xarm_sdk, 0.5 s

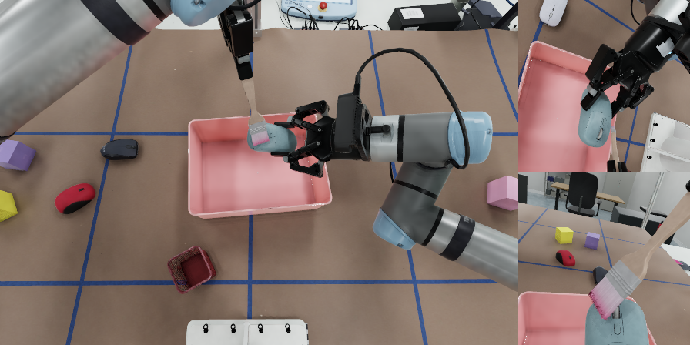R 472 -64 208, 22 86 -46, 96 -12 24, 56. L 519 -2 353, -47 -20 -86, -82 -25 51, 6. Camera 228 -18 684, 34 -1 -94, -1 -100 1
right.set_servo_cartesian([471.9, -63.6, 208.1, 152.6, -59.0, 106.6])
right.set_gripper_position(545)
left.set_servo_cartesian([518.6, -2.2, 353.1, 149.5, -2.6, -71.3])
left.set_gripper_position(59)

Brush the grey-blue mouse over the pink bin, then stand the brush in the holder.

right.set_servo_cartesian([474.1, -64.7, 209.4, 143.7, -56.0, 127.3])
right.set_gripper_position(155)
left.set_servo_cartesian([523.1, -20.8, 338.5, 148.9, -3.4, -83.8])
left.set_gripper_position(0)
